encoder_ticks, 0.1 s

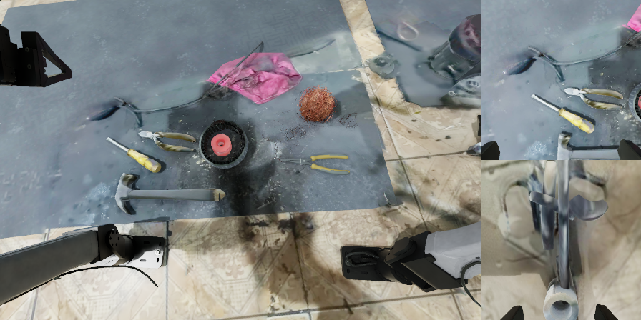R joints -37 112 78 -44 17 55, 293 -588 40, -2 -34 -94, -100 7 0, 55. L joints 12 76 99 -84 7 10, 275 351 305, 47 -1 -88, 1 -100 2, 92. Camera 41 2 569, 34 6 -94, 5 -100 -4
1624,3320,2939,1542,2241,2669,55,2188,2914,3174,1089,2130,2161,92

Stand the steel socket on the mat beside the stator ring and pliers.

1619,3333,2904,1599,2236,2640,56,2188,2914,3174,1089,2130,2161,92
